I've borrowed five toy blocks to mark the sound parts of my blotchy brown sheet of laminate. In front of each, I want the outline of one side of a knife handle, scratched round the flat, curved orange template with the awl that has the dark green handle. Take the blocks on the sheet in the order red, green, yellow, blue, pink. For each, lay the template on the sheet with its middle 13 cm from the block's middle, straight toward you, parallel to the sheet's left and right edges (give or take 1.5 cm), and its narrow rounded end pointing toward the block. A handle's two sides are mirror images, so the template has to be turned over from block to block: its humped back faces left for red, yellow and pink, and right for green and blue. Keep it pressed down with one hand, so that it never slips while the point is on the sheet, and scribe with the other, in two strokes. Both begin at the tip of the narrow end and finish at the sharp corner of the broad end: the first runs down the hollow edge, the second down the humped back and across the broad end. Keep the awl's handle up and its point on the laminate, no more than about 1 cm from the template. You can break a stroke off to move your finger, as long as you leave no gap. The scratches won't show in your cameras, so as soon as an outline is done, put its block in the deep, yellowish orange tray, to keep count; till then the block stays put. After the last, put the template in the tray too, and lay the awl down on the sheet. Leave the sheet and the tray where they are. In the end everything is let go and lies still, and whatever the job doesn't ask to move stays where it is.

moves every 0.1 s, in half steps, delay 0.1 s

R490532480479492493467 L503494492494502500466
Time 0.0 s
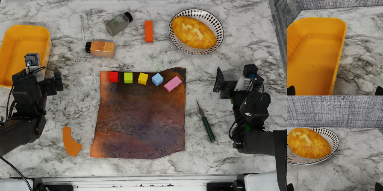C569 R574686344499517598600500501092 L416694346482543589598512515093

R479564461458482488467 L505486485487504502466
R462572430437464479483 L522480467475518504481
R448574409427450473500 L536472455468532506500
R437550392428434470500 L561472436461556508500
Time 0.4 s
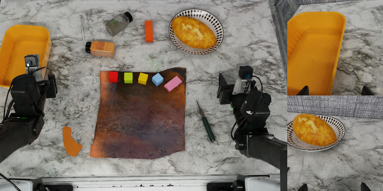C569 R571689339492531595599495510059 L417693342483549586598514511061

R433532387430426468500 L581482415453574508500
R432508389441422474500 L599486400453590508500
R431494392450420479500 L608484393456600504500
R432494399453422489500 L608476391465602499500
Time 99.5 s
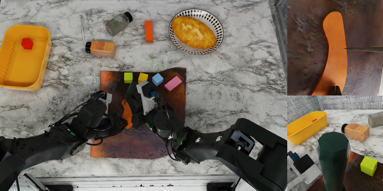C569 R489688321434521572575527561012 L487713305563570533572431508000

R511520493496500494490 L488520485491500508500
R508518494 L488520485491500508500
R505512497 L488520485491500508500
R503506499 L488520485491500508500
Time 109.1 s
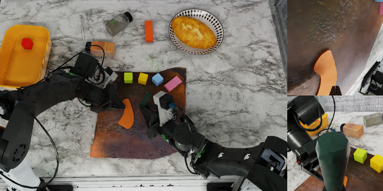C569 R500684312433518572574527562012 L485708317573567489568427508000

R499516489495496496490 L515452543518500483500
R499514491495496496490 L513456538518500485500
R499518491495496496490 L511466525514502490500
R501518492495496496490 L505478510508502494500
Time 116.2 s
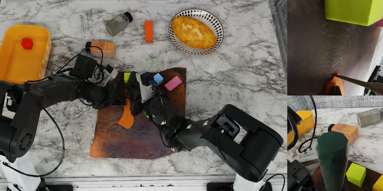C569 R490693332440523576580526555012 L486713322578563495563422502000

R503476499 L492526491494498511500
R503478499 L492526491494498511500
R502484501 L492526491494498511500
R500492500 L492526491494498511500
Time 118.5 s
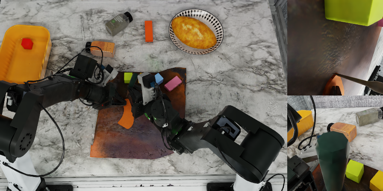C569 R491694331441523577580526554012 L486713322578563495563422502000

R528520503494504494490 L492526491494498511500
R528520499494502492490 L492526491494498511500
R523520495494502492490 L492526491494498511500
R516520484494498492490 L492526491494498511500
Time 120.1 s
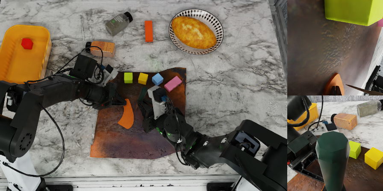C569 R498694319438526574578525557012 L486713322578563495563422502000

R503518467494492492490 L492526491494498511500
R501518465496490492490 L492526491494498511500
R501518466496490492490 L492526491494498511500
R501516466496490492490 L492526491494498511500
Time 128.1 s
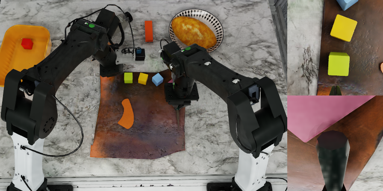C569 R531709318497597478600504504012 L482701346534594501507498400000

R520520467480504489490 L520476503504502493500
R520520467480504489490 L518478502504502493500
R519518468480504489490 L515480501502500494500
R515508473485504493490 L508484501
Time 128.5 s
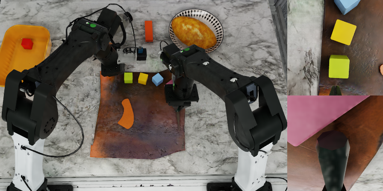C569 R531711317498597476600503503012 L483701346534594501506499400000

R510500484491502495490 L506486502
R505496491 L503490499
R504496493 L501494498
R504496493 L500494500
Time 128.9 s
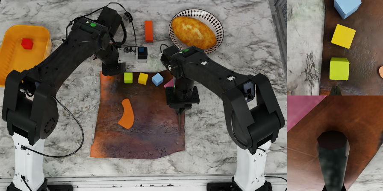C569 R532712315500596471600500502012 L485699347536593501506499400000

R504496493 L500494500
L500496500
R497500508 L499494502
R495502509 L499496502
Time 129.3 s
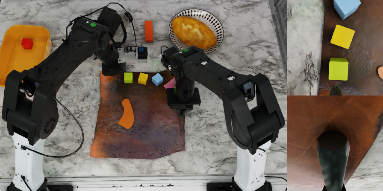C569 R533712313502595468600498502012 L485699346536593501506499400000

R495502509 L499496502
R495502509 L499494502
R495502509 L499496502
R495502509 L499496502
R497502508 L500496500
R498500506 L500496500
R499500504 L500496500
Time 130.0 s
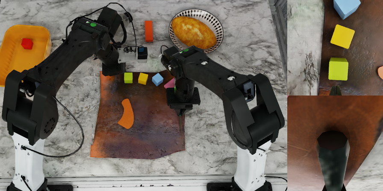C569 R533712313502595469600499502012 L485699346536593501506499400000

L499496502
hold
hold
hold
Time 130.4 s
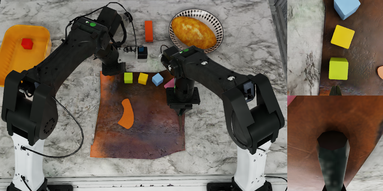C569 R533712314501595469600499502012 L485699346536593501506499400000

R500498500500500500533 L501500503502502501540
R500498500500500500533 L501500503503502499540
R501498498498500499524 L504504506504502499540
R502498494 L508508509507504498525
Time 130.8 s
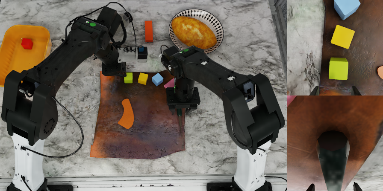C569 R533712314501595469600499502043 L485699346536593501506499400040

R501474496500500500500 L512522508507506498519
R501450498502500501500 L516538508508508496507
R506442487496500499500 L517558499504510499500
R513442475489500494500 L518576491500510500500
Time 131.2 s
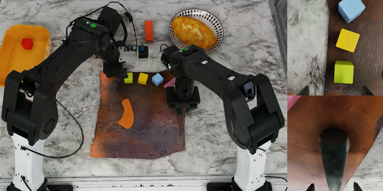C569 R533710314501595469600499502043 L486700348538592505505503400060

R511440479491500495500 L515578488497506503500
R508438488496500499500 L508580484492504504500
R501448498504500501500 L501574484490502505500
R499458504507500504500 L496572480487502506500
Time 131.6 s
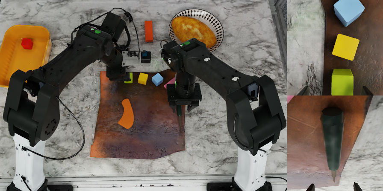C569 R533704314503594467600498502043 L488704347539592506502505400060

R500470500 L494566481487502506500
R501476498 L494562481487502506500
R503480499 L495558484487502506500
R503480499 L495558484487502506500
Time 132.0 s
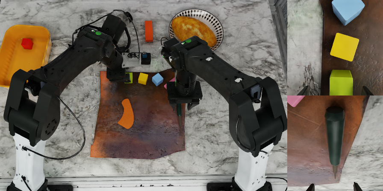C569 R533702314502595468600499501043 L488705347539592505502505400060

R503480499 L495558484487502506500
R501480496 L497556484487502506500
R501482496 L496548486490502505500
R501486498 L497530489493502502500
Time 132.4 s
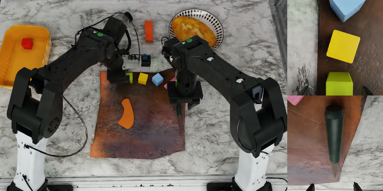C569 R533701314501595469600499501043 L488710346537593502502501400060

R501494498 L500510494
L502496501
L501496503
L502496501
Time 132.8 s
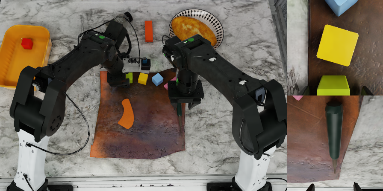C569 R533699314501595470600499501043 L487713345536593499501499400060

hold
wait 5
R500502500498500499510 L499498502502498501460
R500502500498500499510 L500498500502498501460
R500502500498500499506 L500498500500498500460
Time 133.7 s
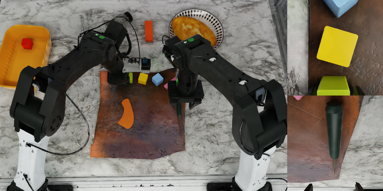C569 R533699314501595470600499502050 L488713345537593499501499400037

L500496500499500502471
L498496499499500502472
L500496500500500500472
L499496502
R501504498 L499496502
R501504498 L498494499
R501504498 L497490497499500502490
R500504500 L497462497499498502490
R500504500 L497432497502496501490
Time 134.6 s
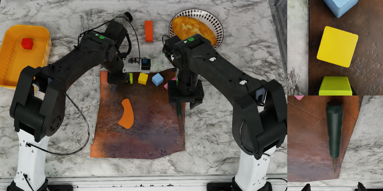C569 R533699314501595470600499502053 L488713345537593499501499400029

R493500508504502499500 L480408504501488503490
R487494515508502501500 L466388512503478503490
R461492521515500499500 L422392525502456507490
R437494523520496496500 L380410531499438510490
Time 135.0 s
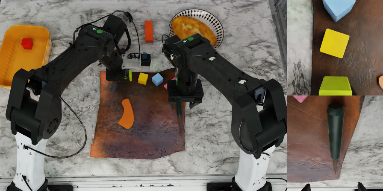C569 R532699315501595470600500501053 L487703344536593500505498400029

R395498524527486496500 L325430545496418511490
R368500523533480496500 L295446552496406513490
R348498527536476499500 L287454551494402513490
R343496528537474502500 L291454552496404511490
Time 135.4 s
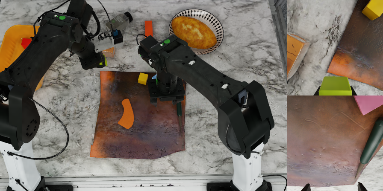C569 R515698317503598480599499512053 L462692352531594513543498410029

R363502524533478503500 L296472548492404512490
R387508517527482503500 L296486550492404512490
R427510511518490502500 L295494552492402510490
R449506514514494503500 L291512550491402508490
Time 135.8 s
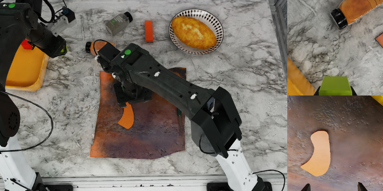C569 R493698318502600494596500527053 L430686360518596522581498441029

R475502513510500501500 L303528554496412507490
R485498514510502501500 L315532560502422507490
R492500510508502501500 L357554555508444507490
R494500511506502500500 L392574552510462508490
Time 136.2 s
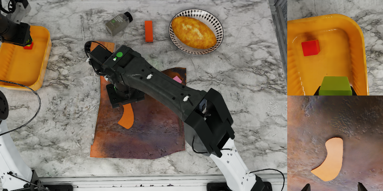C569 R489698318501600496596500530053 L400689370506596528598499481029

R494500511506504500500 L439594532506482506490
R495500509506502500500 L467610523503492505490
R496502507506502500500 L482606502497496503490
R496502507 L485592493493496502490
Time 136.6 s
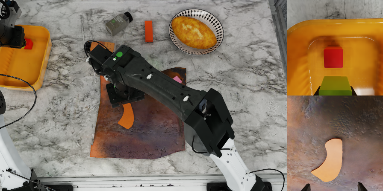C569 R489698319501600497596500529053 L393701373503596529600500491029

R496502505 L486564491493496502490
R497502503 L487546489493498502490
L485532493495498503490
L485528493495496503490
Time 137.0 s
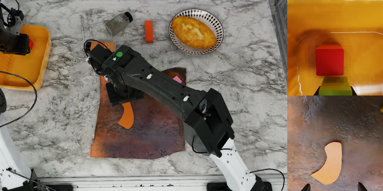C569 R488698320501600499596500528053 L393709371503597526600499491029

L485526495497496503490
R501502496 L485526495497498503490
R501502496 L484526497
R501500496 L484522497
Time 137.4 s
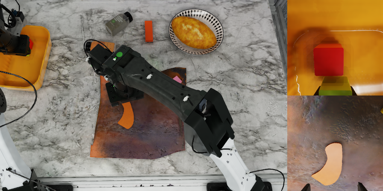C569 R488699320501600499596500528053 L393709371504597526600499491029

L484520497
L487518496
L491510497
L496504499
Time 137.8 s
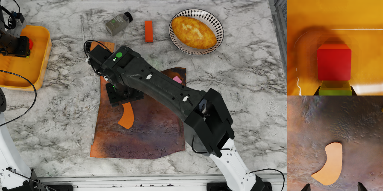C569 R488699320501600499596500528053 L392712371503597525600499492029

hold
hold
hold
R490500505504500506500 L502498501500500500514
R479500512509502511500 L503498499500500500512
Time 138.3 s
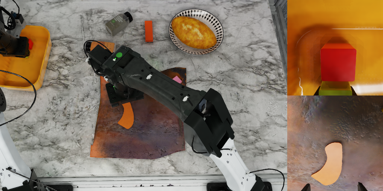C569 R488699320501600499596499528053 L391712370502597524600500492029

R476520515510502514500 L503492499500500500511
R474532515510502514500 L503484499
R484546509508502509500 L505458491498500499500
R487550506504502506500 L507430485
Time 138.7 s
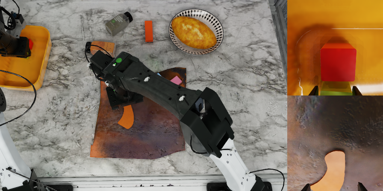C569 R488706320500600500596500528053 L391712370502597524600500492038

R492542504503502503500 L508402484496500499500
R497534501501502503500 L507376485498500499500
R500526500500500500500 L506384489498500499500
R501520498498500499500 L506408487496500499500
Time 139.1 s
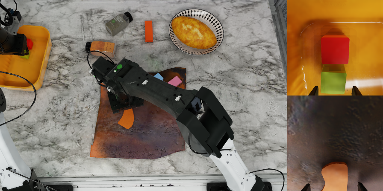C569 R488712319500600500596500528053 L391705369503598520600499492038

R497512501 L503422497502500501500
R500510500 L498430512509500503500
R500510500 L498450512509500503500
R500510500 L499462508506500502500
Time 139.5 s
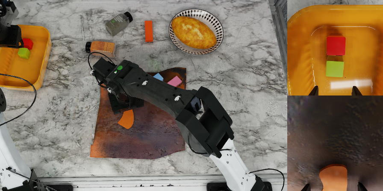C569 R488713319500600500596500528053 L391696370503598522600499492039

R500510500 L501472503
R500510500 L501472503
R500510500 L502480501
R500510500 L503484499
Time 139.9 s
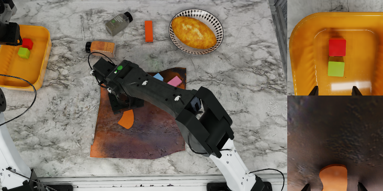C569 R488713319500600500596500528053 L391694371502597523600500492039

R500508500 L502484501
R500508500 L501486503
R500508500 L501488503
R500508500 L502492501
